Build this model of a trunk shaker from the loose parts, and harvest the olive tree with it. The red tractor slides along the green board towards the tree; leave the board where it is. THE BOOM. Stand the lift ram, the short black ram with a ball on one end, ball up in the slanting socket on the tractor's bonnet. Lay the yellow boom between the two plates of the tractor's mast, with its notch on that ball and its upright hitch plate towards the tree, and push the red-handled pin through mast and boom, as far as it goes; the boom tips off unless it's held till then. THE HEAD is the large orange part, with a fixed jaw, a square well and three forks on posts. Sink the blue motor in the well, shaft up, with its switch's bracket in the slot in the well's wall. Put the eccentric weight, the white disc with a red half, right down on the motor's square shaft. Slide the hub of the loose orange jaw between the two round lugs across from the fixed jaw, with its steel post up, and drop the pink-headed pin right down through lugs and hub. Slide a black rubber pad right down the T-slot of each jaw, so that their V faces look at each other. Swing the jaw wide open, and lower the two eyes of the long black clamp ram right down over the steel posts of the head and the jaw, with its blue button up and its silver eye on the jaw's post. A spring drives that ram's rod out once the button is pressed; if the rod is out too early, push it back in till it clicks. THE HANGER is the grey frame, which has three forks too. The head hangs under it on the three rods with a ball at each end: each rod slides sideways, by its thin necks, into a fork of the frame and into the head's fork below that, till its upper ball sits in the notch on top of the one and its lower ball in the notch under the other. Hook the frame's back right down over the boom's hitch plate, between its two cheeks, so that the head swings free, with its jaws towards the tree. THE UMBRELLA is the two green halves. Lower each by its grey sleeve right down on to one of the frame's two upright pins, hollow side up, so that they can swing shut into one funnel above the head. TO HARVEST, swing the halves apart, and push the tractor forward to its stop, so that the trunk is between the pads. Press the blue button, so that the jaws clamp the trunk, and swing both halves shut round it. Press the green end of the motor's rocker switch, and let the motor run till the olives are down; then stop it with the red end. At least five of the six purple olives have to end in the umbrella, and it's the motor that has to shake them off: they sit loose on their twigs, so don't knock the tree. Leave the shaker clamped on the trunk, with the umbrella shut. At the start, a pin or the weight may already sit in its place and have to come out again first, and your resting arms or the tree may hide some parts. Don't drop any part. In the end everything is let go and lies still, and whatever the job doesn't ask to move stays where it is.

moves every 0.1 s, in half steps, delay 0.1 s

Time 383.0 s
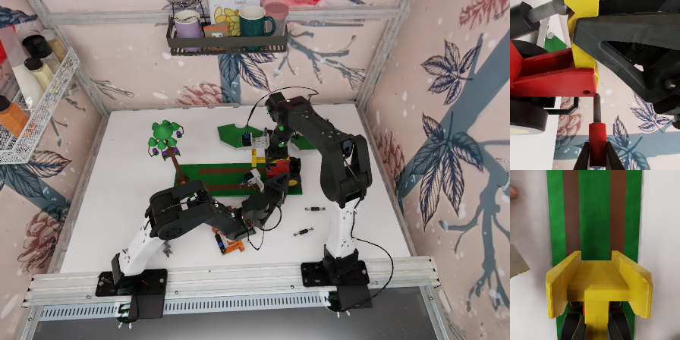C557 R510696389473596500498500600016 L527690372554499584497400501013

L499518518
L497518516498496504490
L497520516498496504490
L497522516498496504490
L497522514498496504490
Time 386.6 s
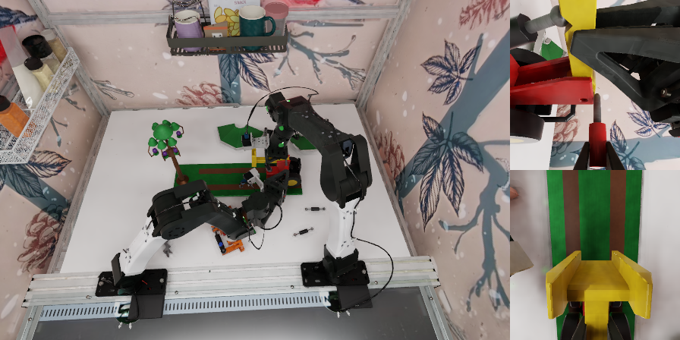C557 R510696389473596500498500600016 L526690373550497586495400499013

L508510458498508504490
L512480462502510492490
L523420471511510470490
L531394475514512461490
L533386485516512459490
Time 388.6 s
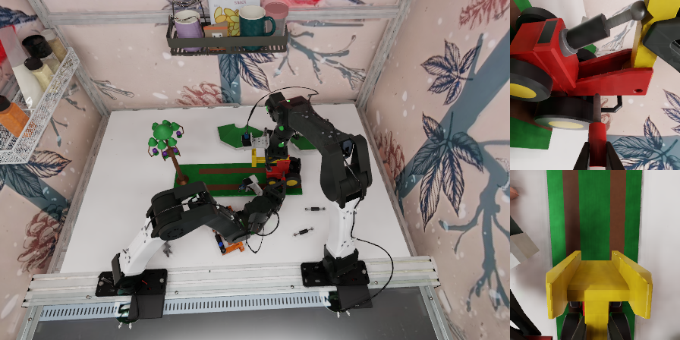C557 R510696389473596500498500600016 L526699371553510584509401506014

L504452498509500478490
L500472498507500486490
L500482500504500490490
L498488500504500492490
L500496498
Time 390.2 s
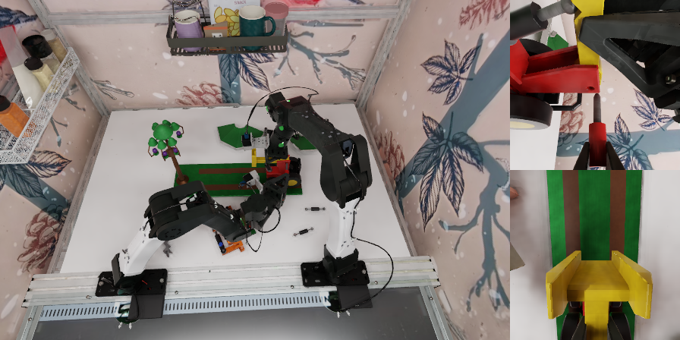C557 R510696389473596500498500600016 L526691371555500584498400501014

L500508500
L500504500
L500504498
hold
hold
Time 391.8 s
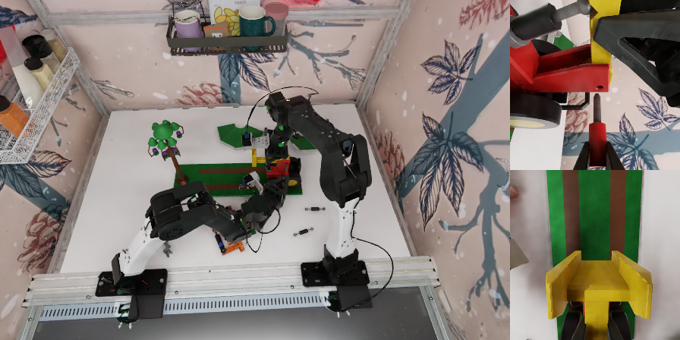C557 R510696389474596499498500600016 L527693370555502584500400502014

L498494510
L498494510
L498494510
L498492510
L498494510
L498496508
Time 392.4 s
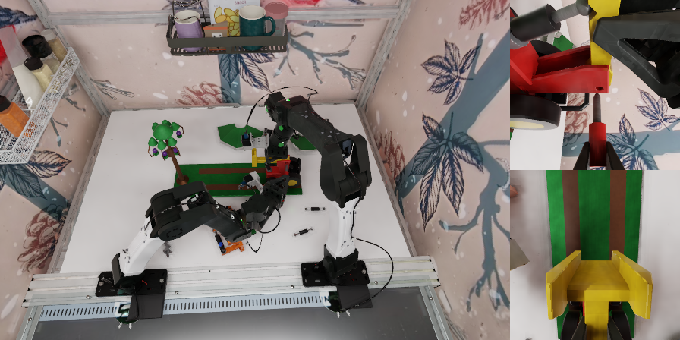C557 R510696389474597500498500600016 L526693371554501584500400502014

L498498504
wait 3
L502500502
L500500504
L500500508
L500500508
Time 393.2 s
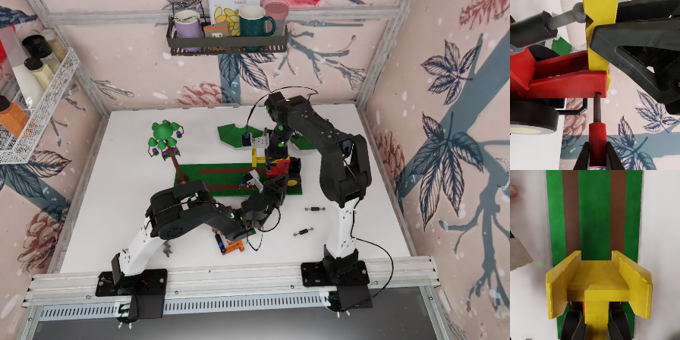C557 R510696389474597500498500600016 L526693372554501584499400502014

L500500510
L500500510
L497500512
L497500512
L497500514
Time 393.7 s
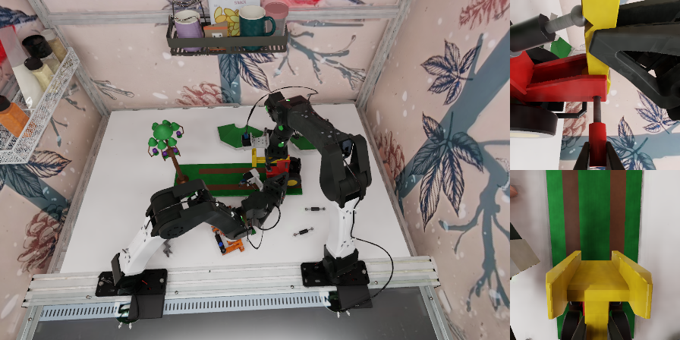C557 R510696389474597500498500600016 L526693373554501584499400502014

L497500514
L497500514
L497500512
L498500510
L498500510
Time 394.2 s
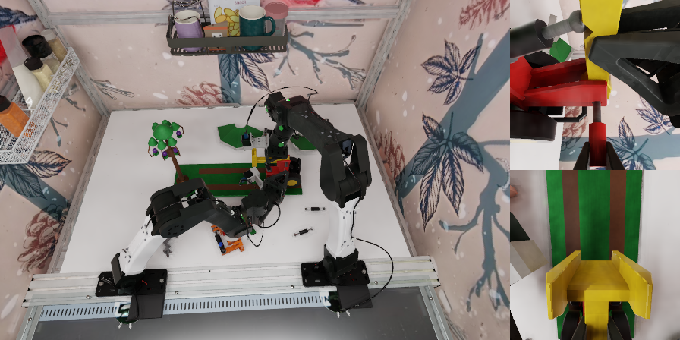C557 R510696389474597500498500600016 L527693375554501584499400501014

L496500510
L496500510
L496500510
L496500510
L496500510
L496500510
L498500508
L498500508
L498500508
L498500508
L498500508
L498500508
L498500508
L498500508
L498500508
L498500510
L497500514
L497500516
L497500520
L497500522
L497500524
L497500526
L497500528
L495500528
L495500526
L495500526
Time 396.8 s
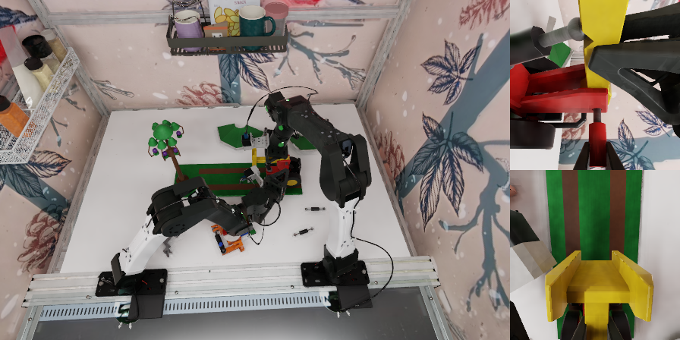C557 R510696389474597500498500600016 L527693377554501584499400501014

L495500530
L495500532
L494500536
L494500534
L495500532
R500500496 L495500530
R500500496 L495500530
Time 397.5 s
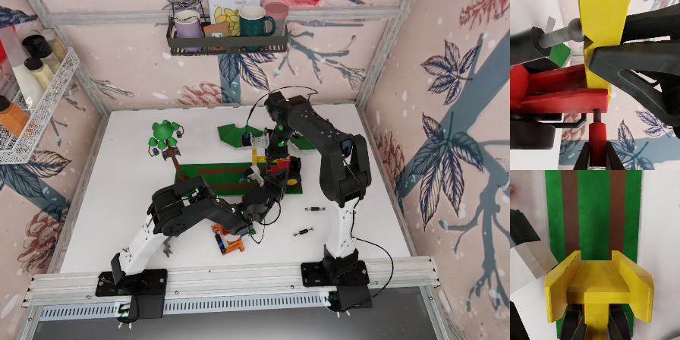C557 R510696389475597501497499600016 L527693377554500584499400501014

R500500496 L495500530
R500500496 L495500530
L495500530
R500500496 L495500530
R500500496 L495500530
R500500496 L495500530
R500500496 L495500530
R500500496 L493500530
R500500496 L495500530
R500500496 L493500528
R500500496 L491500528
R500500496 L489500528
R500500496 L487500525
R500500496 L485500525
R500500496 L483500523
R500500496 L481502523
R500500496 L481502523
R500500496 L481502525
R500500496 L481502527
R500500496 L481502529
R500500496 L481502531
R500500496 L481502531
R500500496 L480502533
R500500496 L480502535
R500500496 L480502535
R500500496 L480502537
R500500496 L480502539
R500500494 L480502541
R500500494 L480500541
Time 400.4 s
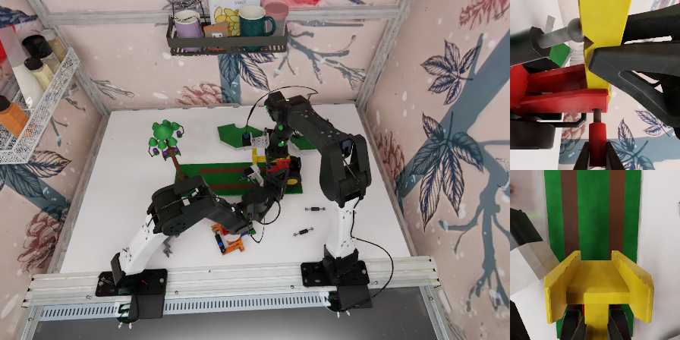C557 R510696390475597501497498600016 L527693377555500583499400501014

R500500494 L480502543
R500500494 L480500543
R500500494 L480502545
R500500494 L478502547
R500500494 L478500547
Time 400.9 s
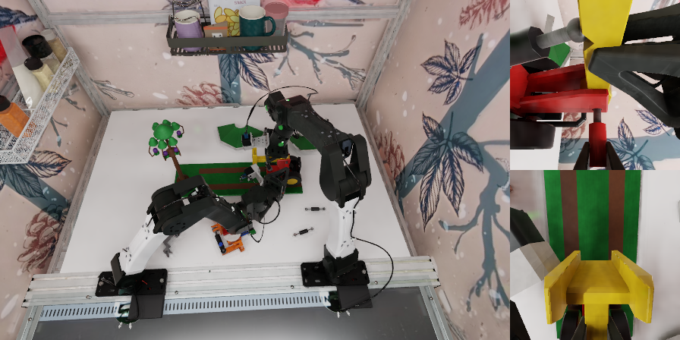C557 R510696390475597501497498600016 L527693378556500583499400501013

R498500492 L478500545
R498500492 L478502545498494502490
R498500492 L478502545498494502490
R498500492 L478502545498494502490
R498500492 L478502545498494502490
R498500492 L478500545498494502490
R498500492 L478502545498494502490
R498500492 L478502545498494502490
R498500492 L478502545498492502490
R498500492 L478502545498492502490
R498500492 L478502545498492502490
R498500492 L478500545498492502490
R498500492 L500500500500500500490
R498500492
R498500492
R498500492 L498500504
R498500492 L498500504500500500520
R498500492 L498500504500500500520
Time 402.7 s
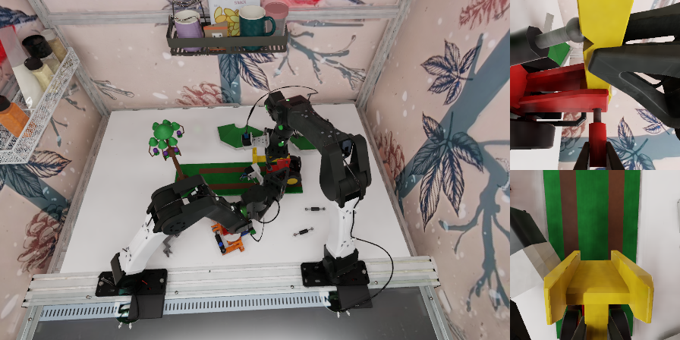C557 R511696390475597501497498600016 L527693378557500582499400501016

R498500492 L498500502500500500516
R498502492 L505504486
R498500492 L505504488
R500500492 L505504488
R500500492 L505502488
R498500492 L505504488
R500500492 L502504490500492500500
R500500492 L500504492498480500500
R500502492 L500502490498470500500
R500500492 L500498492500464500500
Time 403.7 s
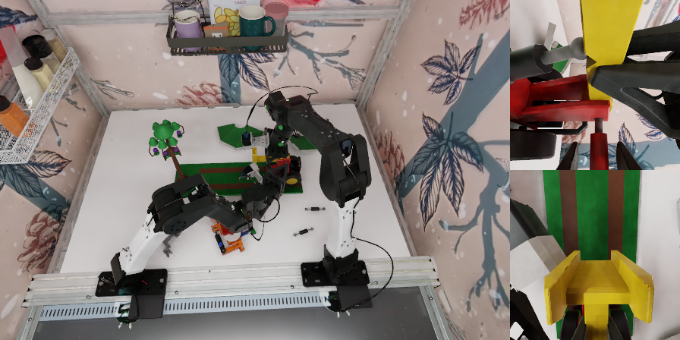C557 R510696390475597502498498600016 L527693379551501586499400501032

R500500492 L496494498500460498500
R500500492 L490498504498458500500
R500502492 L486502505498456502500
R500500492 L486502501498456502500
R500500492 L486504499498468502500
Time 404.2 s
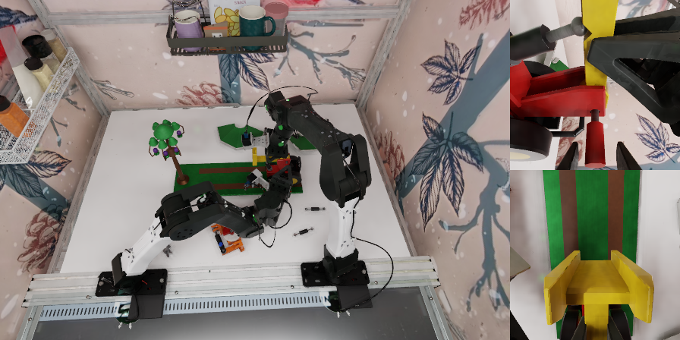C557 R510696390475597502498498600016 L528692378532499595497400500032

R500500492 L488506499498478504500
R500500492 L488504501498486504500
R500500492 L494502502500490504500
R500500492 L498500500500494502500
R498500492
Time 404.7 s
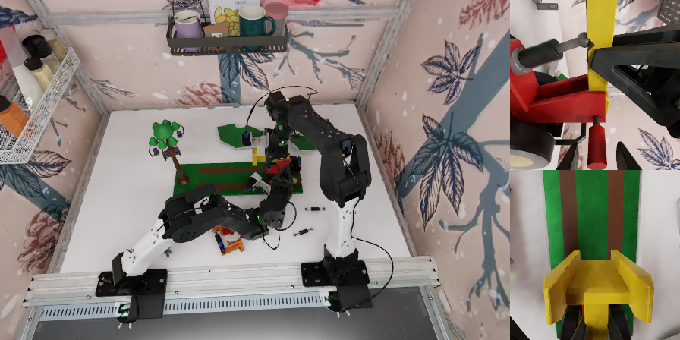C557 R510696390475597502498498600016 L526693378524500597497400501032

R498500492
R500500492
R500500492
R500502492
R500502492
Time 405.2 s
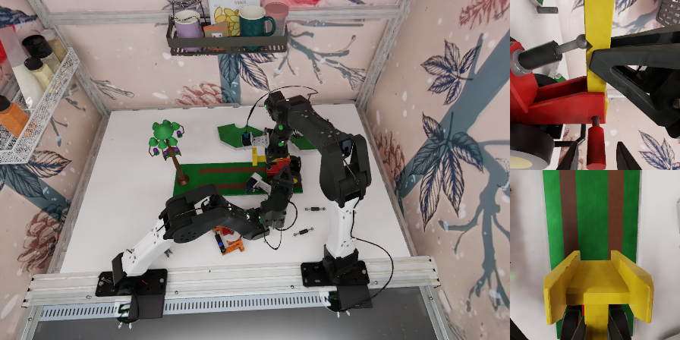C557 R510696390475597502498498600016 L526692378523500597498400501032

R498500492
R498500492
R500502492 L498500504500500500488
R500500492 L496500508500498500488
R500500492 L496500508500498500480
R500500492 L496500508500498500486
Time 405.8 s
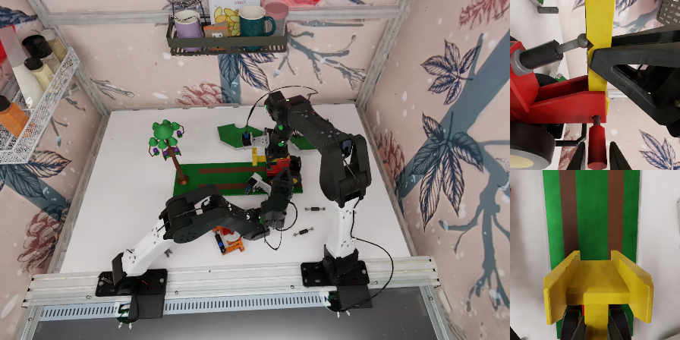C557 R510696390475597502498498600016 L526693378523500597498400501014

R500500492 L496500506500500500494
R500500492 L496500506500500500494
R500502492 L498500504500500500494
R500500492
R500500492
R500500492
R500500492
R500500492 L498500504
R500500492 L498500508
R500500492 L498500510
R500500492 L497500512
R500500492 L497500514
R500500492 L497500518
R500500492 L497500520
R500500492 L497500522
R500502492 L497500524
R500500492 L497500528
R500500492 L497500530
R500500492 L497498532
R500500492 L497500532
R500500492 L497498530
R498500492 L497498530
R500500492 L497500530
R500500492 L497500530
R500500492 L497500530
R500502492 L497500530
R500500492 L497500530
R500500492 L495500530
R500500492 L497498530
R500502492 L497498530
R500500492 L497498530
R500500492 L497498530
R500500494 L495498528
R500500496 L495500526
L493500526
R500500498 L491500524
L491500522
L491500520
R500500498498500500526 L489500520
R500500498498500500526 L487500517
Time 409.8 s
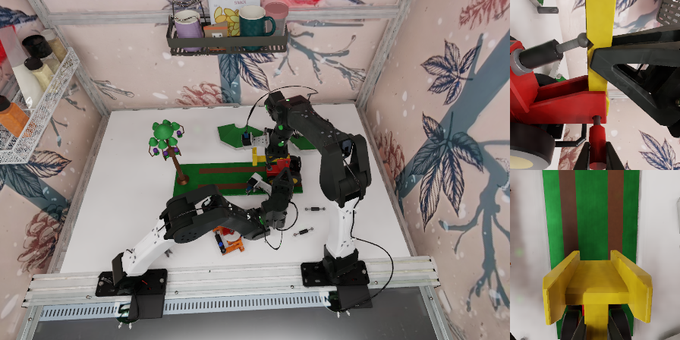C557 R511696390475597501500499600021 L526693378522500597498400501014

R500500502502496500520 L487500517
R493492520512490503500 L489500518
R493490520514488503500 L487500519
R493490522514488503500 L489500520
R493490520514488503500 L489500520
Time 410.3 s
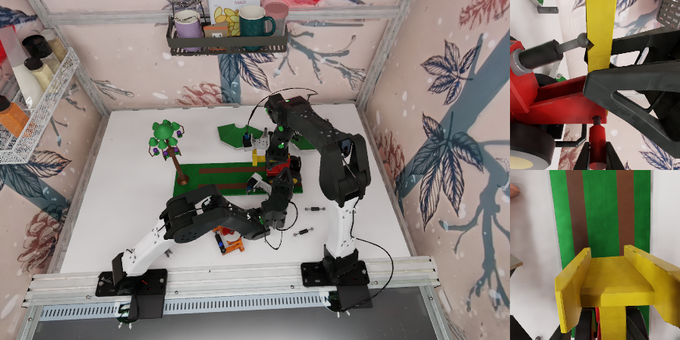C557 R511697387477597496503505600041 L526693378523500597498400500014

R493492520512492503500 L489500522
R493492520512494503500 L489500522
R495492516508498502500 L489500524
R497492512506500502500 L489500526
R500494508 L489500526
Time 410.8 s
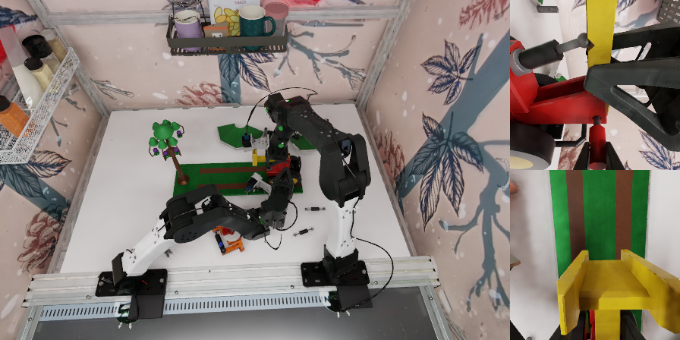C557 R511696389475597499498501600041 L526693378523500597498400500014

R500496504 L489500528
L489500530
L489500530
L489500532
L489500532
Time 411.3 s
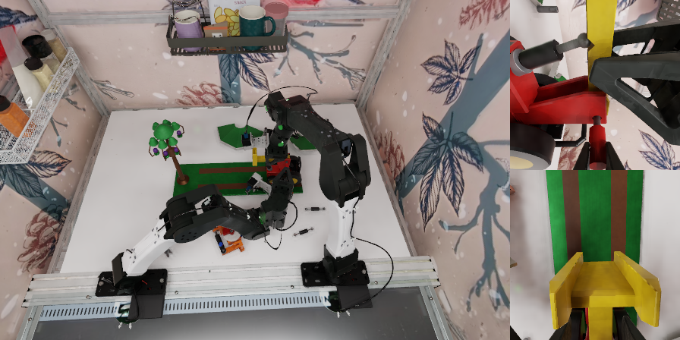C557 R510696389475597500498500600041 L526693378523500597498400500014

L489500530
L489500530
L489500530
L489500530
L489500530
L489500530
L489500530
L489500530
L489500530
L489500530
L489500530
L489500530
L491500524
L493500520
L495500514
L496500510
L498500506
L500500504
L500500504500496500490
L500500504500492500490
L502500504500490500490
L502498504500488500490
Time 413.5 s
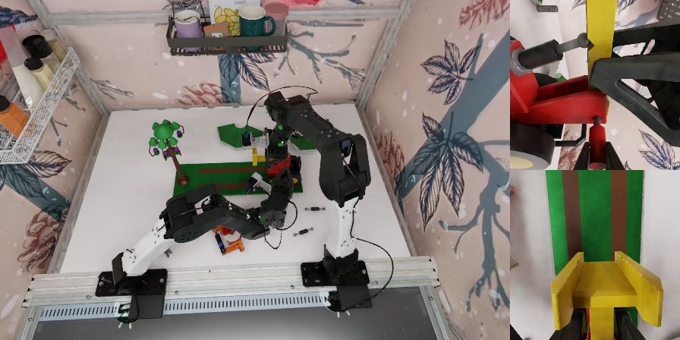C557 R510696389475597500499500600041 L527693379522500597498400500014

L502500504500486500490
L502500504500486500490
L502500502500486500490
L502500498500486500490
L502500496498490500490
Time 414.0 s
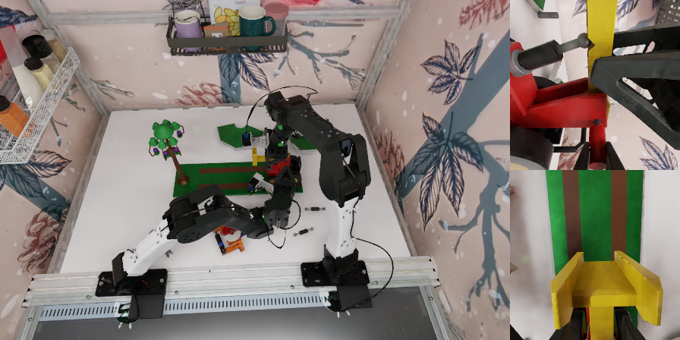C557 R510696389475597500499500600041 L527693380517500599498400500014

L502500492498492500490
L500500492500494500490
L500498492
L500500494
L500500496
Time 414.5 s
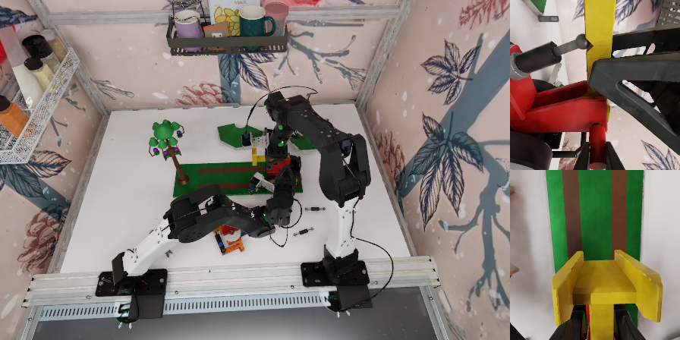C557 R510696389475597500499500600041 L527693381515500599498400500014

L500500498
L500500500
L498500502
L498500502
L498500504
L498500506
L498500508
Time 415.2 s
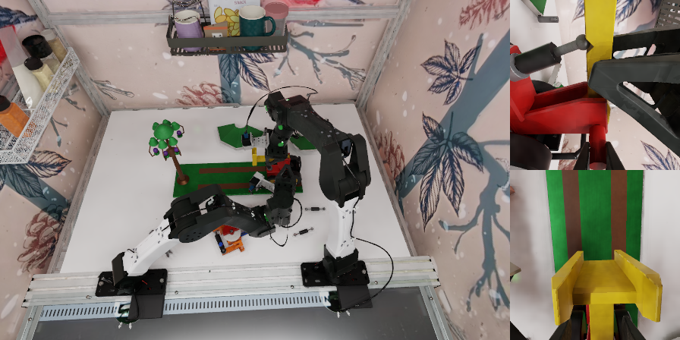C557 R510696389475597500499500600041 L527693381515500599498400500014

L498500508
L498500504
L498500504
L498500504
L498500504
L498500504
L498498504
L498500504
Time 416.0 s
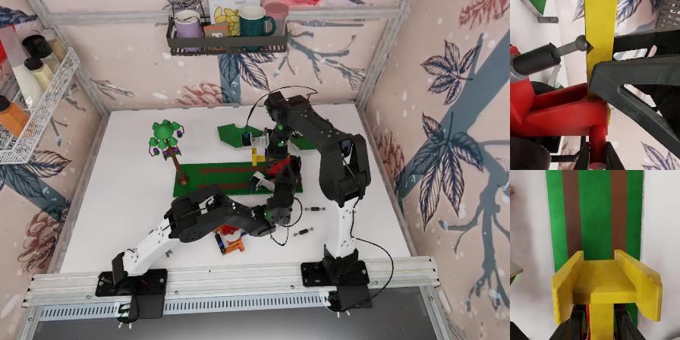C557 R510696389475597500499500600041 L527693382514500599498400500014

L498500504
L498500504
L498500504
L498498504
L498500504
hold
L498498506
L498498508
L498500510
L495500512
L495498512
L497498512
L497498512
L495500512
L495498512
L495500512
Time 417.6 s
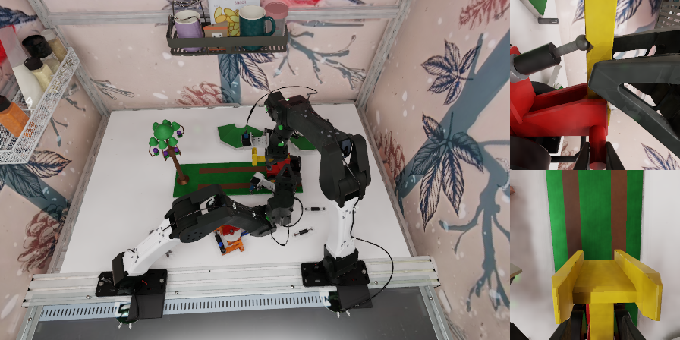C557 R510696389475597500499500600041 L527693382513500599498400500014

L495500512
L495498512
L495500512
L495500512
L495498512
L495500512
L495500512
R502490500504500500500 L495500512500500500522
R502480500506500502500 L495500512500500500522
R506464498508500502500 L496500510500500500517
R508448496508500502500 L511502488
R521410489508514504500 L513502477498506502500
R533380479508528504500 L512502466498508504500
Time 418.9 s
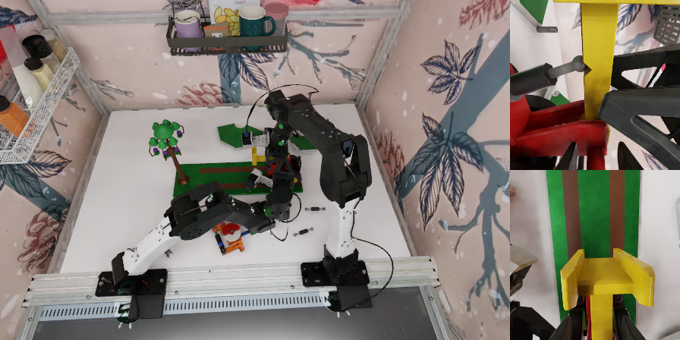C557 R510691390474597503499497600041 L525692385511500599498400500034

R562370461504556504500 L512502458498510504500
R585376444502576504500 L510500452498510504500
R599406432496592504500 L511492438498512502500
R603434427494598504500 L511482428498512500500
R603466429490602504500 L514486417499518516500
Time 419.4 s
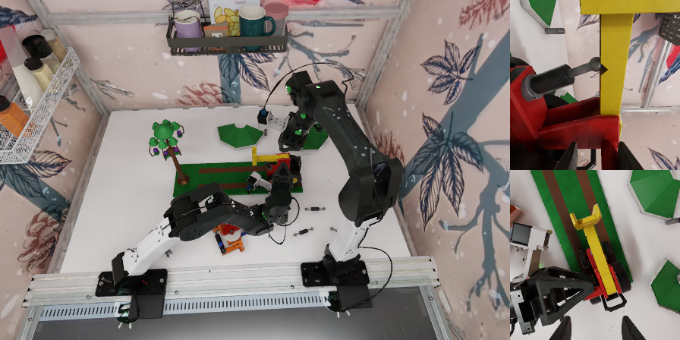C557 R523668383474595518536492593041 L524695382512502599502400502034

R603482433490602504500 L516488411503524528500
R605492435494604506500 L523490429506536550500
R605498437496604506500 L530484449509544562500
R607508435498604506500 L536478464513550571500
R607514437500604506500 L539478468515556575500
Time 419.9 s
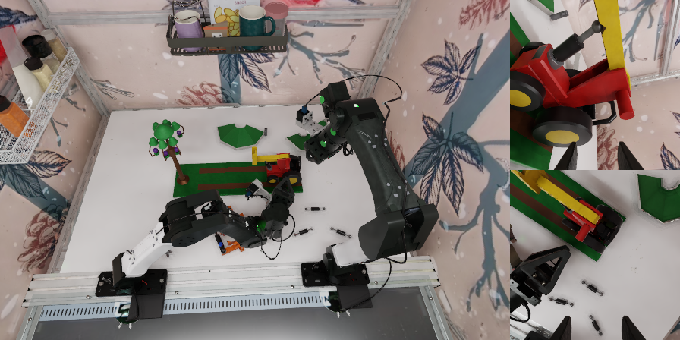C557 R547663369487595530587496548041 L527700371530509595534406498034

R611530435498602504500 L537486470516558579500
R613540435500602504500 L537494468518562579500
R613564433500598504500 L540498464520566579500
R613582435502594504500 L540500460521570577500
R592590452504572502500 L540500458523574573500
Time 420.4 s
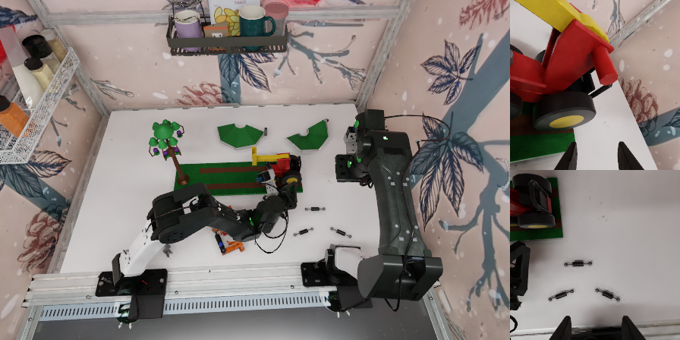C557 R570673353504595529599500485041 L532703369554523581570433473034

R573588473508550500500 L538500456525576571500
R548570494510528496500 L540502454527580565500
R536554506510516496500 L542498454529584559500
R521526515510506494500 L548490452530588551500
R515510517510502494500 L550482452530592545500
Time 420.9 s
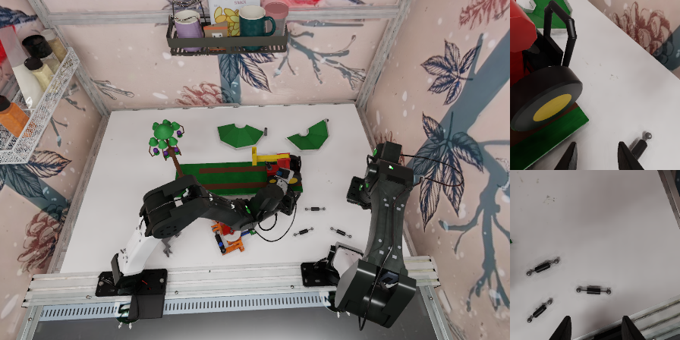C557 R580687346511596527592501460041 L537710365571544556570471435034

R507502514508498496500 L552486448532596537500
R506504510506498496500 L551494444531600533500
R504504506 L545510442527594527500
R504506506 L541528440521586523500
R502504504 L529536441515570519500
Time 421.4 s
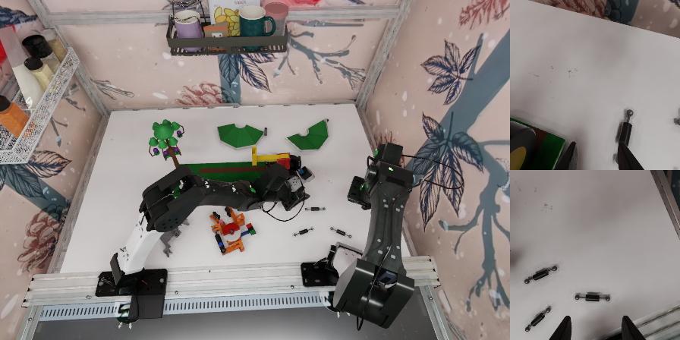C557 R580687347512595529592501460041 L544708363582551527535494406034

R502502504 L523528445511556513500
L516510457508538504500
L513496469504524498500
L511488476502514496500
L511488482500510496500
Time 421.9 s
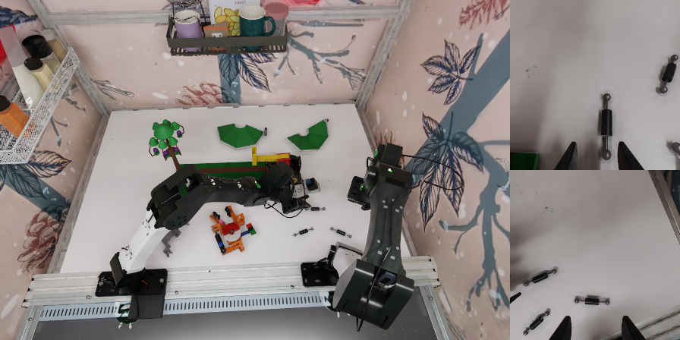C557 R581687348513594531592500461041 L546714358581558508509501400034

L513486487500508496500
L513486487500506494500
L511488488500504494500
L506494490
L506494492
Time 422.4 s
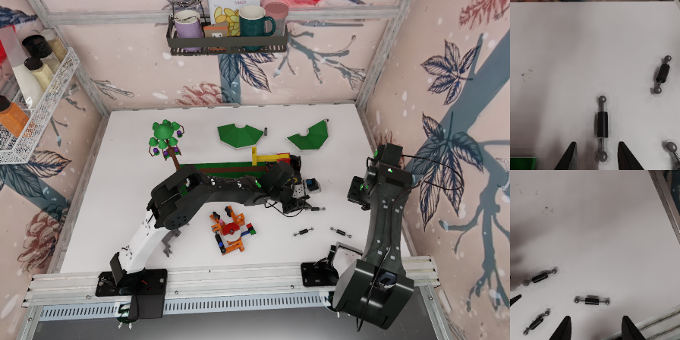C557 R581687348513594531592500461041 L547713357582557506507500400034

L504496496
L502498496
hold
L500502496
L498504496
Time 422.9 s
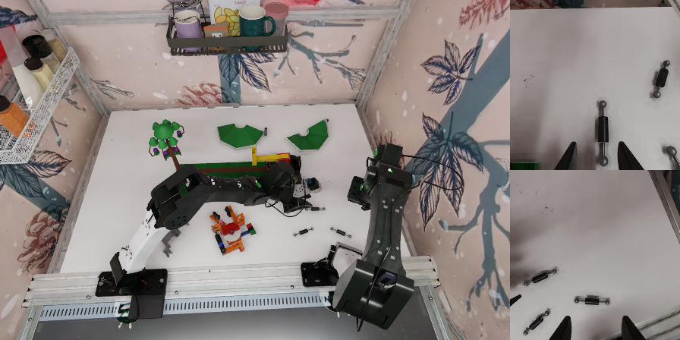C557 R581687348513594531592500461041 L547712357583555506507501400034

L498504496
L498504496
L498502496
hold
hold
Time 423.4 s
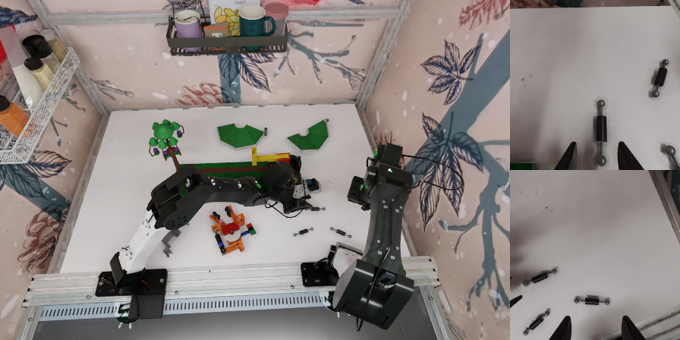C557 R581687348513594531592500461041 L547713357583555506506501400034

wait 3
L510510498500502502500
L518522495
L518522495
L520528499498502502500
L520526503
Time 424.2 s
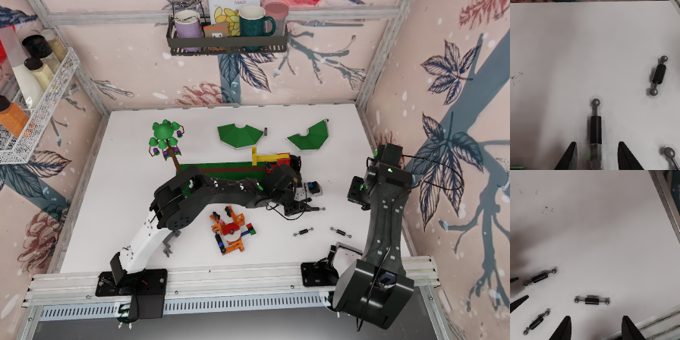C557 R581687348513594530592500461041 L548716354582557504505500400034

L522520509
L516514507
L518510507
L520506507502502498500
L522508507
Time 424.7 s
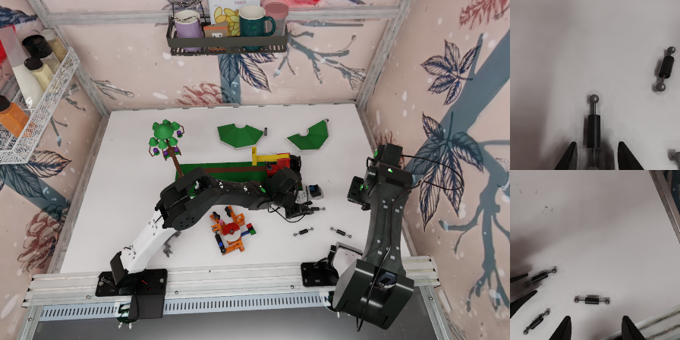C557 R581687348513594530592500461041 L550720355582558503505499400034

L520512507
L516516505
L514512503
L514504505
L512500505
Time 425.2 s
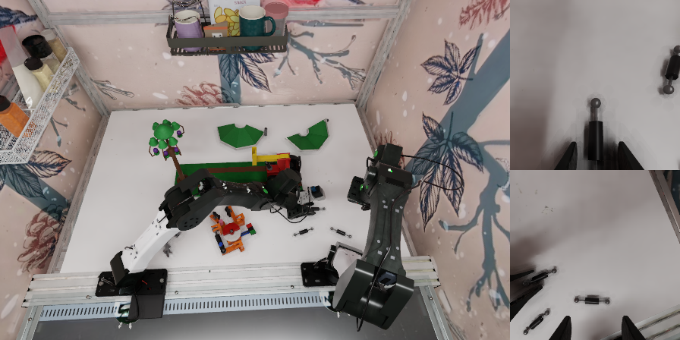C557 R581687348513594530592500461041 L551722355582558503505499400034

L510500504
L510500504
L510500504
L508502504
L506500502
